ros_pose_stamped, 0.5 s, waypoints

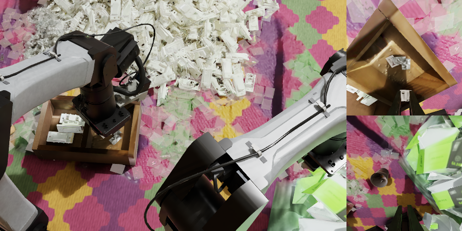R 245 -313 182, -2 2 -100, -58 -82 0, 9. L 251 69 72, -6 1 -100, -50 -86 2, 13. Camera -86 -175 870, 45 13 -88, 28 -96 0
right_pose: {position: {x: 0.2450, y: -0.3126, z: 0.1816}, orientation: {x: -0.953, y: 0.301, z: 0.010, w: 0.005}}
right_gripper: {position: 0.0089}
left_pose: {position: {x: 0.2506, y: 0.0686, z: 0.0721}, orientation: {x: 0.965, y: -0.261, z: -0.029, w: 0.004}}
left_gripper: {position: 0.0128}

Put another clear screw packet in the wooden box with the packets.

right_pose: {position: {x: 0.2452, y: -0.3126, z: 0.1816}, orientation: {x: -0.953, y: 0.301, z: 0.010, w: 0.005}}
right_gripper: {position: 0.0084}
left_pose: {position: {x: 0.2545, y: 0.0705, z: 0.0772}, orientation: {x: 0.969, y: -0.246, z: -0.011, w: -0.001}}
left_gripper: {position: 0.0000}
